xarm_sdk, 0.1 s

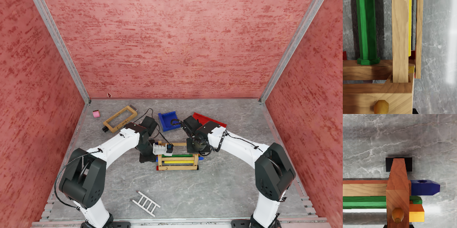R 321 -80 99, 26 0 -97, 1 -100 0, 16. L 281 121 88, 0 -26 -96, -100 -1 0, 17. Camera -101 51 885, 63 -2 -77, -1 -100 1
right.set_servo_cartesian([321.4, -79.7, 98.6, -179.9, -14.9, 0.6])
right.set_gripper_position(143)
left.set_servo_cartesian([281.5, 120.8, 87.7, 179.9, -15.3, -89.7])
left.set_gripper_position(149)

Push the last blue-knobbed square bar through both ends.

right.set_servo_cartesian([321.5, -78.6, 100.8, -179.8, -15.3, 0.6])
right.set_gripper_position(392)
left.set_servo_cartesian([281.8, 120.9, 86.8, 179.8, -15.3, -88.8])
left.set_gripper_position(322)
